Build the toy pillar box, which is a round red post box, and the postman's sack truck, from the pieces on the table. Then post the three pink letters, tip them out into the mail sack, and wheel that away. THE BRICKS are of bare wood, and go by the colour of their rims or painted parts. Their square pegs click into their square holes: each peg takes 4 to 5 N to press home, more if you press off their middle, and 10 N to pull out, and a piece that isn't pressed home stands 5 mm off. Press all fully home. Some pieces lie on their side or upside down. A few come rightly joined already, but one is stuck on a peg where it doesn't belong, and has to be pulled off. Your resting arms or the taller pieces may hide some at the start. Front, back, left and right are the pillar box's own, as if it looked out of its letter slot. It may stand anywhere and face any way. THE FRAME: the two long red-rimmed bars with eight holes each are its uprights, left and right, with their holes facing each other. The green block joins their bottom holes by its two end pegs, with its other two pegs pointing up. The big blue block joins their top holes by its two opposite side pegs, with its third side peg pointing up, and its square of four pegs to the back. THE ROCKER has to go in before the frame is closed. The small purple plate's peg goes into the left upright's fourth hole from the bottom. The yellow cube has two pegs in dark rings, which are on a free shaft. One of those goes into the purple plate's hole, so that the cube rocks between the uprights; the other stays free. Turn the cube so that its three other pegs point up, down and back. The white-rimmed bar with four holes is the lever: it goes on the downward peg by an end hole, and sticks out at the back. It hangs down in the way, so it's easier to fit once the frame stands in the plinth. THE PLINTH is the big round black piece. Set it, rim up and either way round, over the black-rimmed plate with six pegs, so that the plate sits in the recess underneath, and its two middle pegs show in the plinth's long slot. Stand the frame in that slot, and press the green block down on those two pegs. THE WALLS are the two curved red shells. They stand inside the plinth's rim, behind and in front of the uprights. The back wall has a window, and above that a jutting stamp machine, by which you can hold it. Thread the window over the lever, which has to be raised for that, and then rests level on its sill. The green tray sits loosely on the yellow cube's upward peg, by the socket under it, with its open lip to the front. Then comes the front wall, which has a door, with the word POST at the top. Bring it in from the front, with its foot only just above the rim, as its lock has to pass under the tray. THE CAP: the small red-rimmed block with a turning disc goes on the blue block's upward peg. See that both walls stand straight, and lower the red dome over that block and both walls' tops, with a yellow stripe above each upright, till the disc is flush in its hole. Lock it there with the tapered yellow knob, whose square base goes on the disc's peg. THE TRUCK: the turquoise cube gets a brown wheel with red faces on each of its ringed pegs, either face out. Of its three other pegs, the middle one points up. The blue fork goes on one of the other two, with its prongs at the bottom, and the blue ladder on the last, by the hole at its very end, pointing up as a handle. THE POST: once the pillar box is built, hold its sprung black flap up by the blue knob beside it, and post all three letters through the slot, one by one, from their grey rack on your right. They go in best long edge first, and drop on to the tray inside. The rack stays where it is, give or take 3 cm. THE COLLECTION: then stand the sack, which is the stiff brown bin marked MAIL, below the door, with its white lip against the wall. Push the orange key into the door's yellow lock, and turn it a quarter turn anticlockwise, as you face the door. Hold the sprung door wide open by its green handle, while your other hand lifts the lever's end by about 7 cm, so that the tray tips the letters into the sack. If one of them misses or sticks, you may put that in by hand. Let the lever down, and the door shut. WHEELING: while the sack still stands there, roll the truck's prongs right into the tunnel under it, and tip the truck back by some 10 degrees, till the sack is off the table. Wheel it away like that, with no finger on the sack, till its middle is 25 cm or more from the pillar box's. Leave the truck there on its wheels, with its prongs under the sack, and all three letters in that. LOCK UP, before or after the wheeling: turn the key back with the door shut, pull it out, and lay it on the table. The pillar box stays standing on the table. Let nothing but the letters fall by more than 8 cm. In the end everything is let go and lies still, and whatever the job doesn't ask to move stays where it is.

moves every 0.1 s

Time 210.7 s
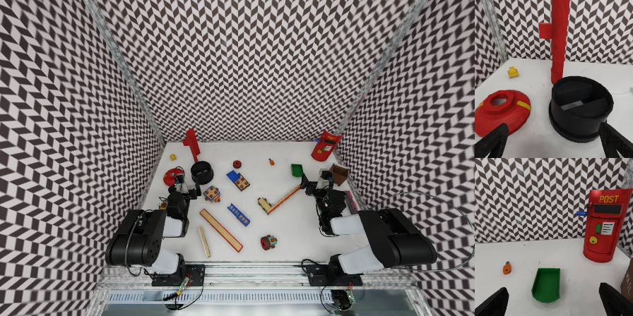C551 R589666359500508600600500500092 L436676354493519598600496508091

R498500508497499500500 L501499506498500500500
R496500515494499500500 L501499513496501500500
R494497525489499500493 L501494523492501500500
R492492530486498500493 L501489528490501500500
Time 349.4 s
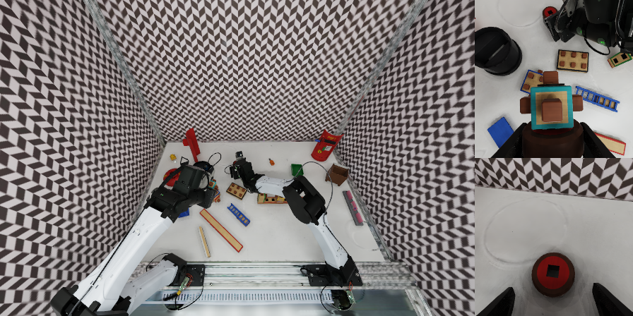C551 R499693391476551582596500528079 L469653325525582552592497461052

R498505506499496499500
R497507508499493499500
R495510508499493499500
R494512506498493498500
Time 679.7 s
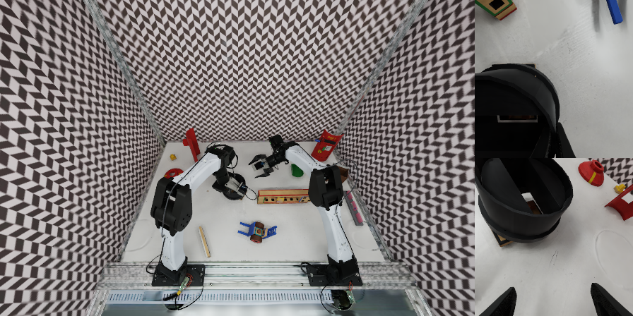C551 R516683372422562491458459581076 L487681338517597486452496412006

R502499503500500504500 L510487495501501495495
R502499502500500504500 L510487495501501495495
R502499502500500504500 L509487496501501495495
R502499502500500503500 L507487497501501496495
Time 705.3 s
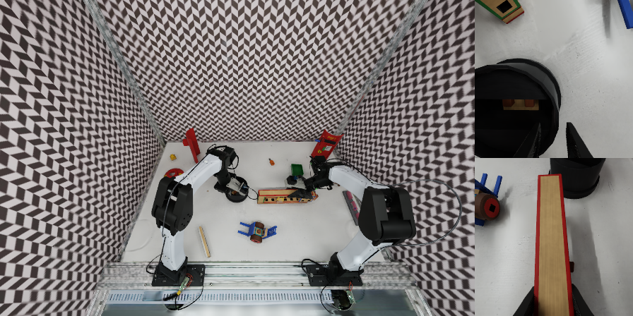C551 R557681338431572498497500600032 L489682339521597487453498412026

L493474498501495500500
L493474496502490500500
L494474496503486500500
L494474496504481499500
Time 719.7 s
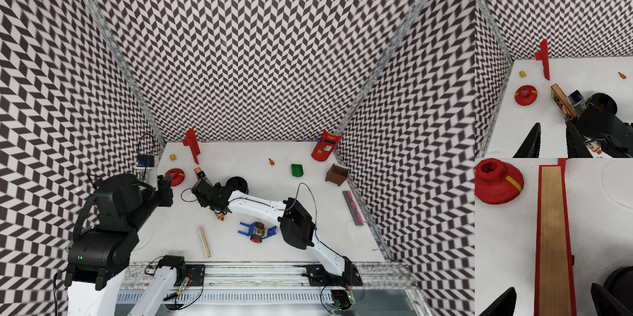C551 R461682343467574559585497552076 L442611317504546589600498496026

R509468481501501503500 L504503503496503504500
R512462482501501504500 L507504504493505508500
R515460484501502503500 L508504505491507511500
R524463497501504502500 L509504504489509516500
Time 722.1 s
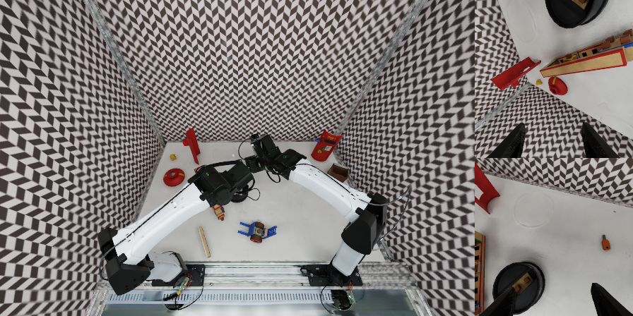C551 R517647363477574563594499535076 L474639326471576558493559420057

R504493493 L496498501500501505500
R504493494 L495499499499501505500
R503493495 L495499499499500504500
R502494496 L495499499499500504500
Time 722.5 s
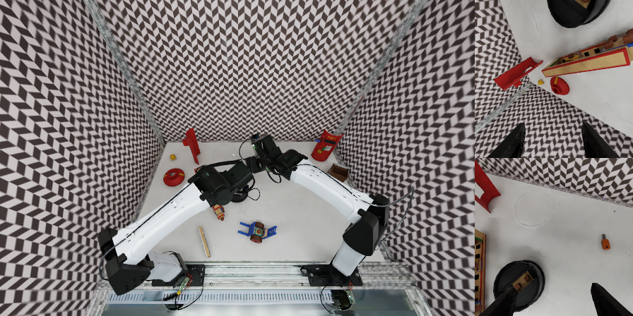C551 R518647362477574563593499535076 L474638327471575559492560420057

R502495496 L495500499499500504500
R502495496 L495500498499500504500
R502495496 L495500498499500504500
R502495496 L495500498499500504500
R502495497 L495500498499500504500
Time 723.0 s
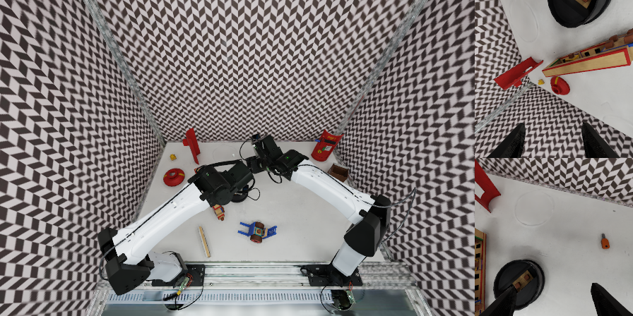C551 R518646362476574563593499536076 L474638327471575559492560420057

R501496499 L495500498499500504500
L495500498498500503500
L496500498498500503500
L497501498
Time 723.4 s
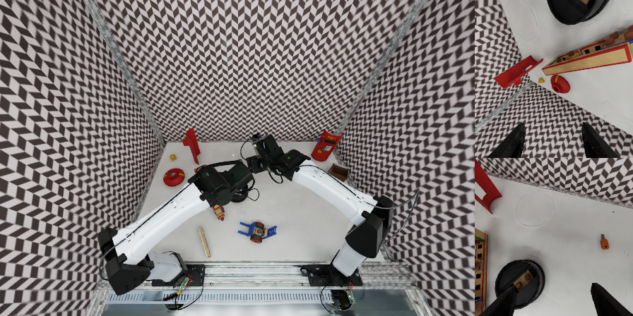C551 R518645361476573564593500536076 L474638326469575559491560420057

L498500499
hold
R503500501500501500500 L503515498497506510500
R507499502 L508529497495513519500
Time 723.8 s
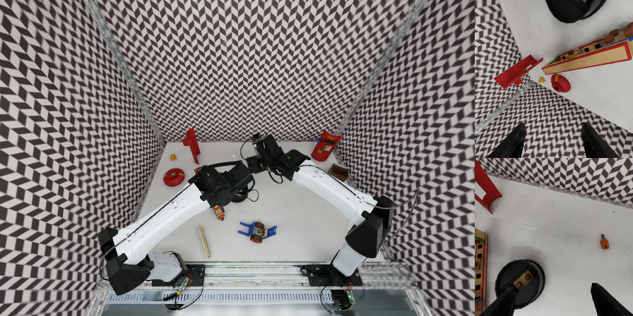C551 R518645361476573564593500536076 L473638326469574559490559420057

R509498501 L511542494494518526500
R510497501501501501500 L513544494494520528500
R509495501 L511540495495520527500
R506494501 L509537495496520527500
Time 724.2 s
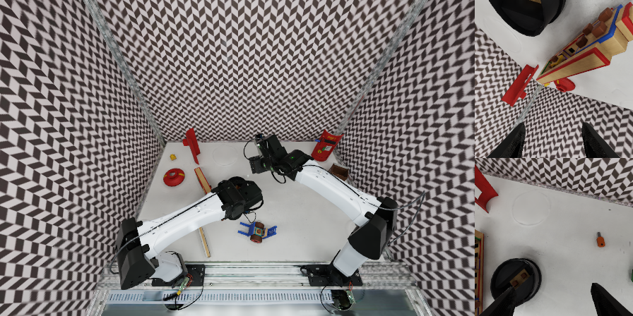C551 R521645361477574563594500534076 L477653323460569560458545421057

R504494502 L505534494497520526500
R503496502501501501500 L503532492497519526500
R502496501 L501526493498517523500
R501497501 L500523494498515522500
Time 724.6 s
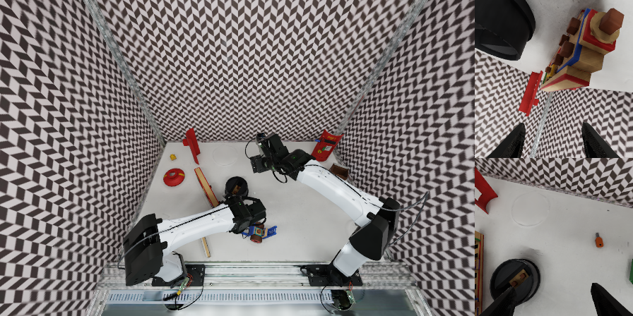C551 R522645362477573564594500534076 L478665320456561566432526431057

R501497501 L499518495498513519500
R501497501 L498516495498512517500
R501497501 L497513495498510515500
R501497501 L496512495499509514500
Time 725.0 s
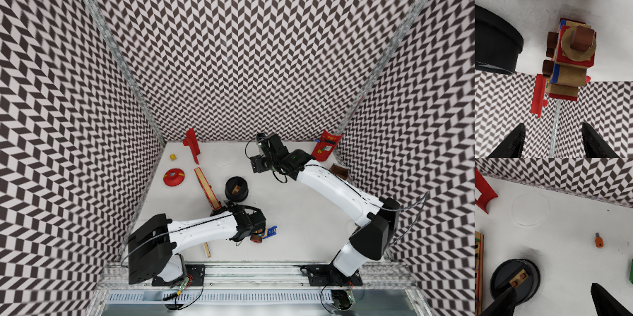C551 R522645362477573564594500534076 L478671318455555571422514440057

R501497501 L497511496499508513500
R501497501 L496510497499507512500
R501498501 L496508497499506511500
L496507497499506510500
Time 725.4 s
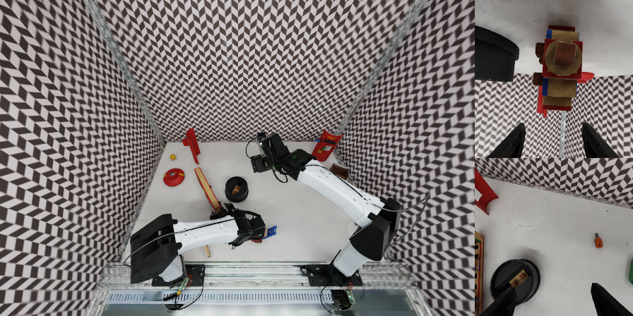C551 R523644362477573564594500534076 L477674317456551573417507445057

L494506500498504509500
L492507504498502507500
L492506506499501506500
L492506507499501505500
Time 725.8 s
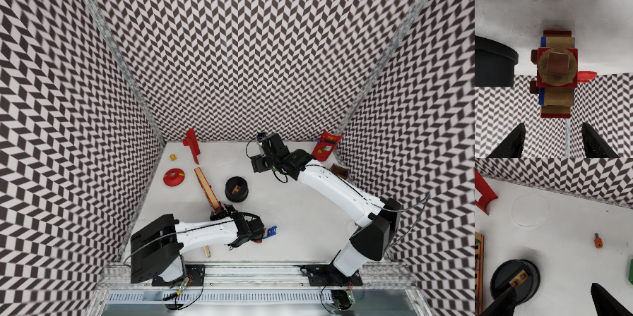C551 R523644362477573564594500534076 L477676317456550574415503448057

L492505507499500504500
L492504506499500503500
L493503505
L493502504
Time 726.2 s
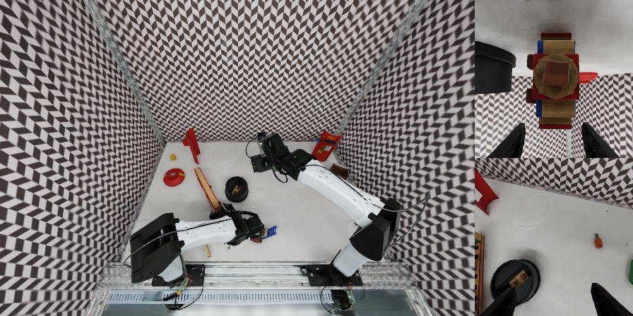C551 R523644362476573564594500534076 L476677319456550574415502448057

L494500503
L494498502
L494498501
L494498501
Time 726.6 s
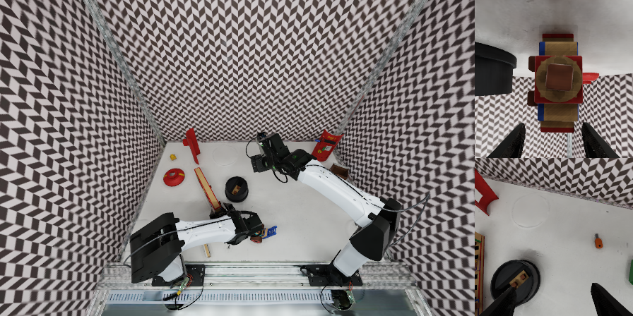C551 R523644362476573564594500534076 L476678319456550575414502448057

L493498501
L493498501
L493498500
L493497500
L493497500
L493497500
L493497500
L493497500
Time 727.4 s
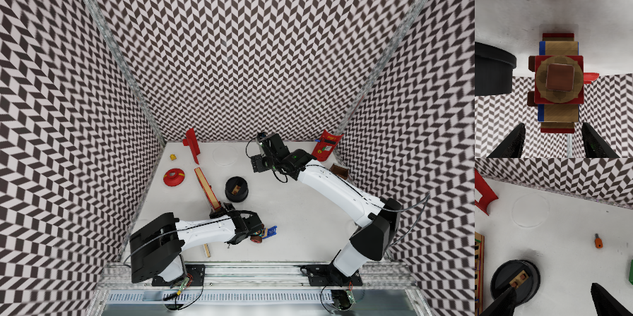C551 R523644362476573564594500534076 L476678320456550574414502448057

L493498500
L495498499
L497499499
L498499499
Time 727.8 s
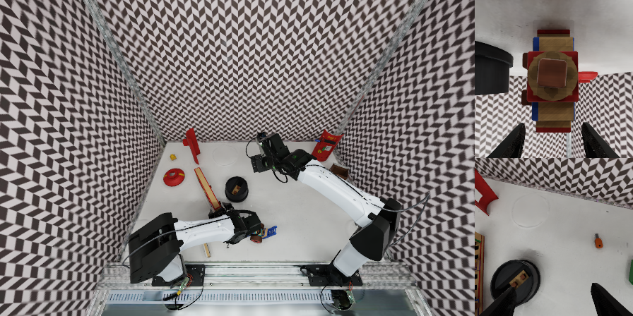C551 R523644362476573564594500534076 L475677320455550574415501448057

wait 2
L498501501
L498503503
L496506506501500500500
L497507508
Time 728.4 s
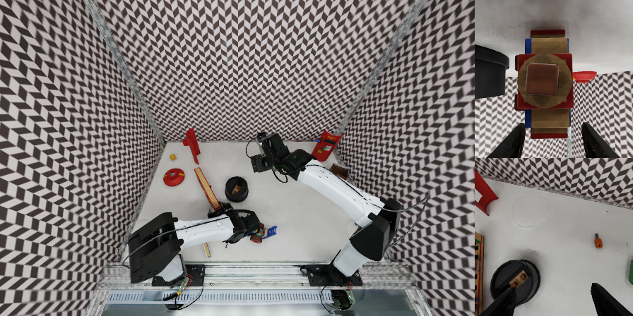C551 R523644362477573564594500534076 L473678320454549574415499447057

L499506507
L501504508
L501504508
L501503507
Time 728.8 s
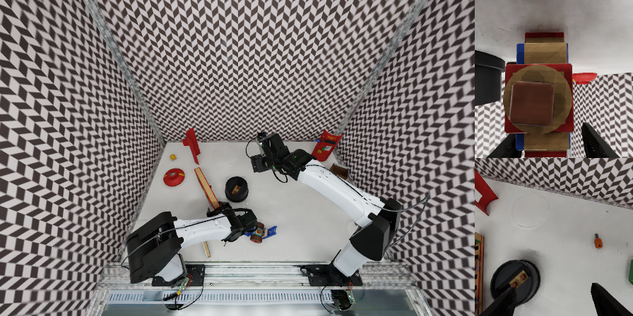C551 R523644362477573564594500534076 L471680322454549574415499447057

L502502506
L502502506
L501502505
L501502505
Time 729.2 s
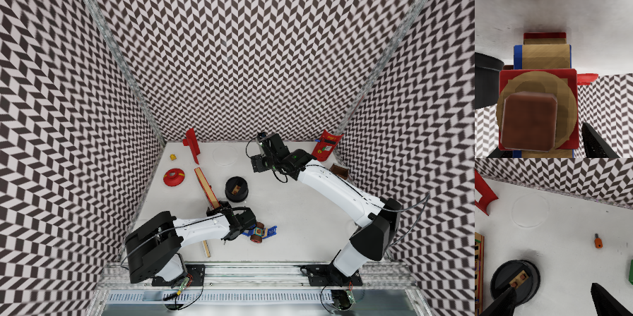C551 R523644362477573564594500534076 L471681323454549574415499448057

L502501504
L502500503
L502500502
L502500502
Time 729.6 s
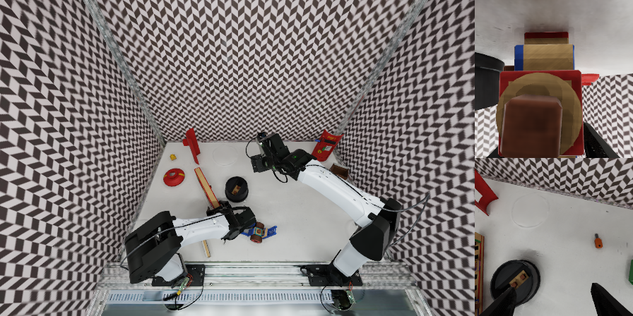C551 R523644362477573564594500534076 L471681324454549574415499448057

L502500501
L502500501
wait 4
L501500501501500500460
L501500501501500500460
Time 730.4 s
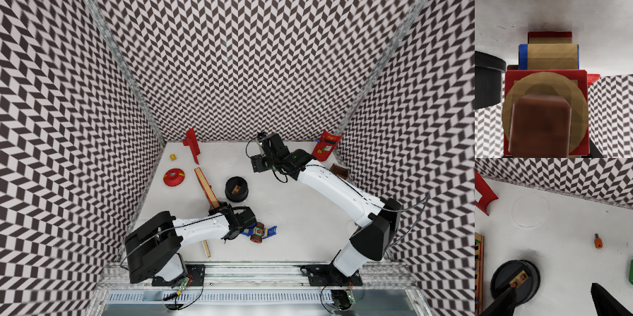C551 R523644362477573564594500534076 L472681324455549575415500448035

L500500500500500500461
L500500500500500500469
L500501500500500500469
L500501500500500500469
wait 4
L500497500
L500493499
L501488499
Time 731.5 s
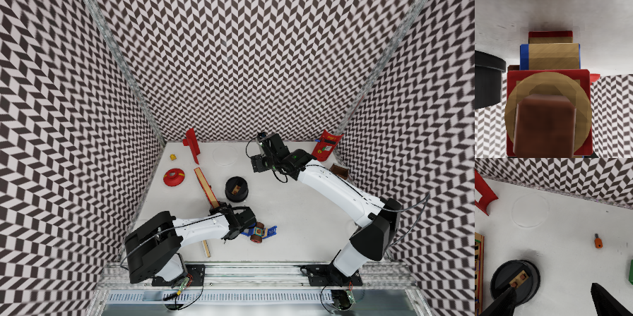C551 R523644362477573564594500534076 L471681324455549575415500448032

L501483499
L502476500
L504470501
L507463503504500497490
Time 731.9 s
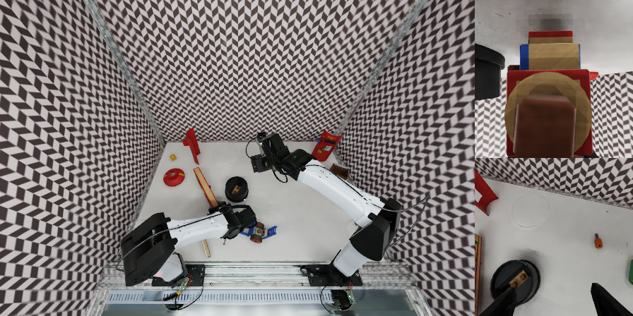C551 R523644362477573564594500534076 L471678323455551573415499448032

L508460504505500495490
L511456506507499491490
L514454507509498487490
L518448508511496481490
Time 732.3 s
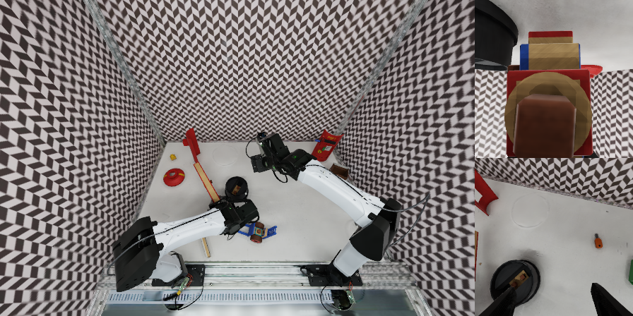C551 R523644362477573564594500534076 L474667325458552575416510447032

L520443508513495477490
L522431507515494470490
L521422506516494466490
L517413503517494461490
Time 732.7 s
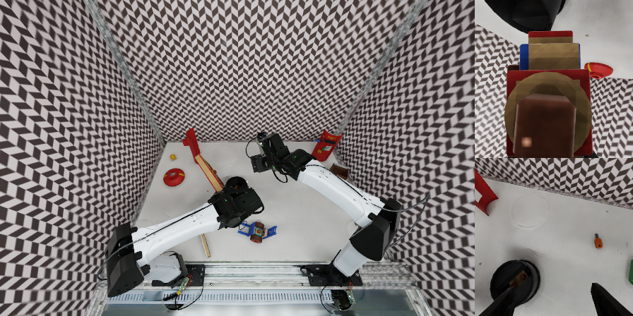C551 R523644362477573564594500534076 L481648328469553579426539445032

L512409500517493459490
R503498496500497499500 L504408494516493458490
R506496492500494497500 L500408491515494457490
R510493485501489495500 L492410486514494456490
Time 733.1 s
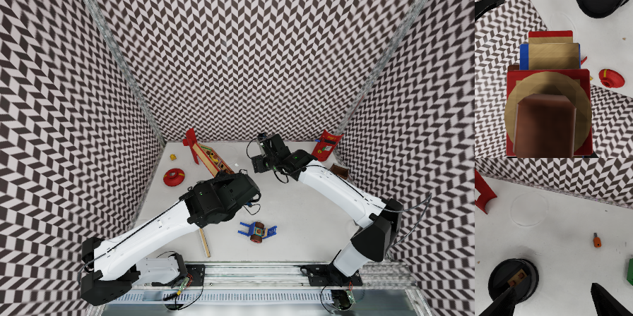C551 R524644361477573564594499535076 L482622327484550585452571449032

R511489479501485494500 L486410483514495455490
R515488469502479492500 L478411480513495454490
R517488462502474491500 L473413477512496453490
R520492453503469489500 L483434485505494454490
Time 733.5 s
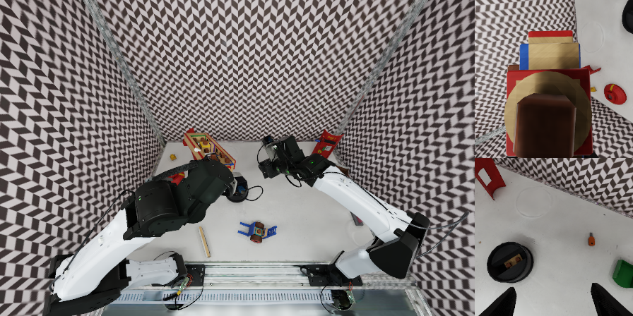C551 R529640354472573563588493547076 L476599322498543590483589457032

R520493449504465488500 L496455494498493455490
R516500449505462487500 L519490511487491459490
R511505451506461487500 L536515524478490462490
R492527472505460489500 L544530529474489463490
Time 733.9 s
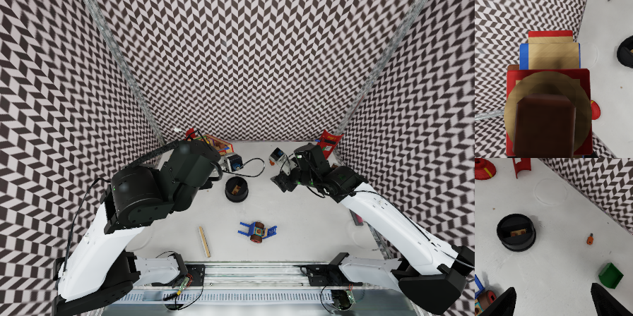C551 R538638338460572557566479572076 L476594324504553585523582448032

R475546491504459490500 L545533528473488462490
R464559507504461493500 L538527524474485460490
R459562514505463497500 L533520523476482460490
R462553513507466501500 L529517521478481463490
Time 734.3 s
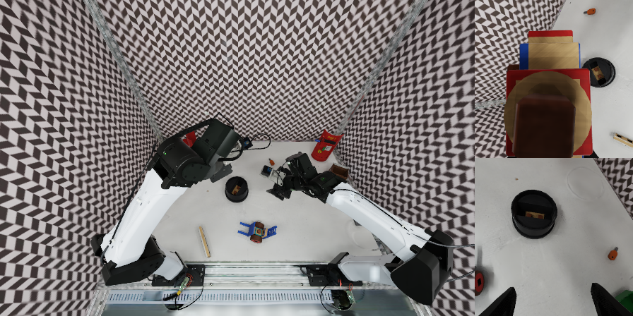C551 R532658339452577541536475590076 L485608333508575566554553434032

R465542512508469504500 L527517519479482466490
R470533508509472505500 L524514516482484471490
R474531504508474505500 L521510514485485474490
R479528500507477505500 L519505512489487477490
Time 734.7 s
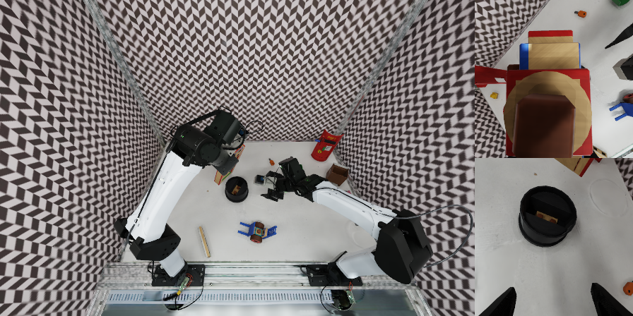C551 R526669341443575534518470594076 L488616338512585552573528437032

R482527499506479505500 L517502511491489479490
R484524497505482505500 L516499511494491482490
R486522496504484504500 L516498512495492484490
R488519495503486504500 L515497511497494486490
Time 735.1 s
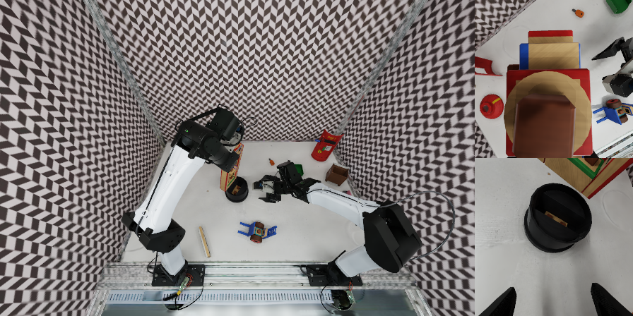C551 R523678341436572529503465594076 L489620340517589543583511445032

R489517494502487504500 L514496511498495487490
R491516494501488504500 L513496509499496488490
R492516493500489503500 L513497509500496489490
R493515493499490503500 L513499509501498490490
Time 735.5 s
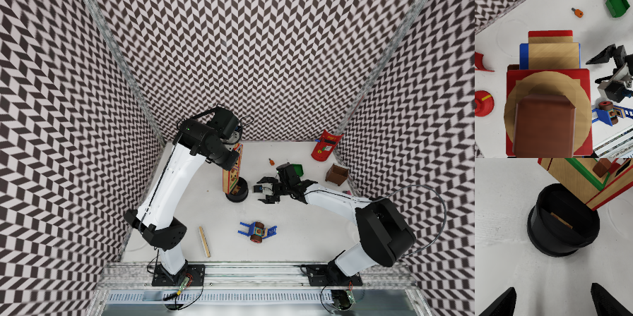C551 R522681341433570527498462592076 L490621340519590540586505449032

R494515492499491503500 L513501509502499492490
R494514492499492502500 L512497509504500492490
R494513491498492502500 L512490509507500491490
R494512492498492502500 L511486509508500490490
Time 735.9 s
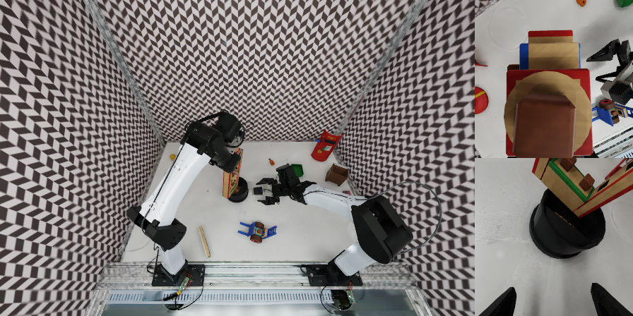C551 R521683341432568525494460591076 L490628341517592534586503450032

R495512492497493502500 L510483507509500490490
R496511491497494502500 L510482507509501490490
R497510492497495502500 L510481508508501490490
R497509492496495502500 L511481508508501491490
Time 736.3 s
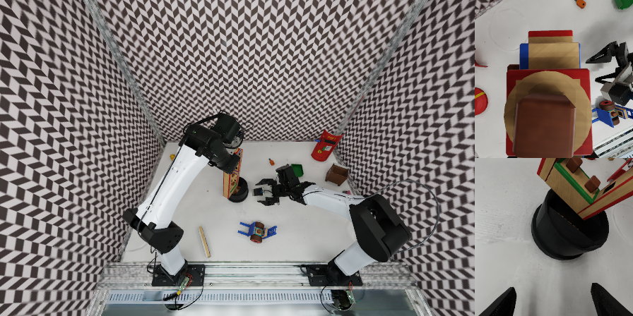C551 R521684340431568525492459591076 L490628341518592536587503450032

R496508493496495502500 L511482508507501491490
R496508492496495501500 L511482508507501491490
R496508492496496501500 L511482507507501491490
R496507493496496501500 L511482508507501491490
R496507493496496501500 L510482508507501491490
R496507493496496501500 L510482508507501492490
R496507493496496501500 L510482508507501492490
R496507493496496501500 L511482508508501492490
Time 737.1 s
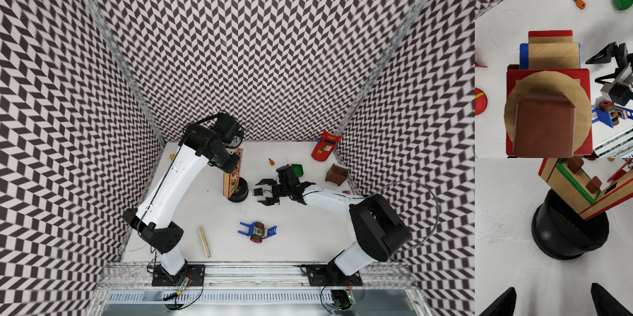C551 R521684340431568524492459591076 L490628341518592536587502450032

R497507493496496501500 L511482507507501492490
R497506494497497501500 L511482507507501491490
R498503495498497501500 L511482507507501491490
R498502496 L511482507507501491490
